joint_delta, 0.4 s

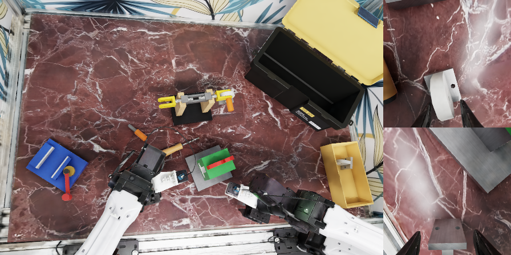R joints 54 72 36 -40 -3 -13, 129 -111 45, 9 24 -97, 92 -39 -2, 64. L joints -29 77 37 -41 11 49, 182 169 32, 3 -24 -97, -98 -18 1, 36. Camera 153 197 857, 23 -18 -96, -4 -98 17

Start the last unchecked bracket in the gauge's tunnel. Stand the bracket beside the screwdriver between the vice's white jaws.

R500500500500500500501 L498495499506497498501
